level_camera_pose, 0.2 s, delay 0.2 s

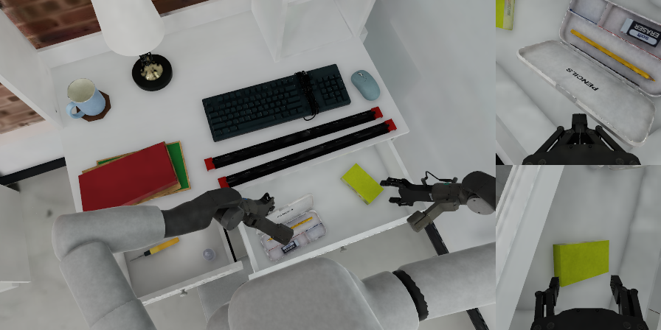R 430 1082 272, -63 74 23, -54 -63 57, 66. L 71 1074 222, 49 85 21, -49 46 -74, 0. Camera 1028, 0 95 31, 100 0 0
R608770318437574523446437557066 L518769305549585521451546426000

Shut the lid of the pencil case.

L521771296549585521451546426000
